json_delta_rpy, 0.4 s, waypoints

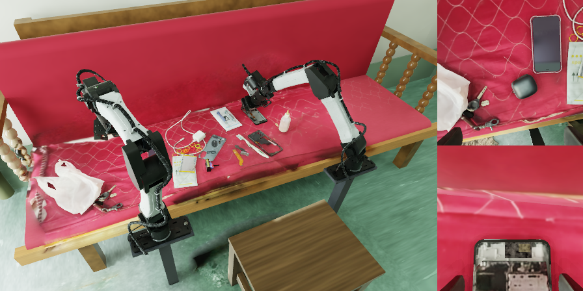R 524 -197 26, 57 4 -82, 8 -100 1, 76. L 268 443 253, 37 -8 -92, -23 -97 0, 83. Camera -549 413 925, 67 -27 -69, -38 -93 0

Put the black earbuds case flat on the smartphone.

{"right": {"position": {"x": -4.3, "y": -1.2, "z": 65.2}, "rotation": {"roll": -0.3, "pitch": 0.6, "yaw": 0.0}, "grip": 0.82}, "left": {"position": {"x": -2.4, "y": -11.1, "z": -54.6}, "rotation": {"roll": 0.8, "pitch": 2.5, "yaw": -22.2}, "grip": 0.87}}
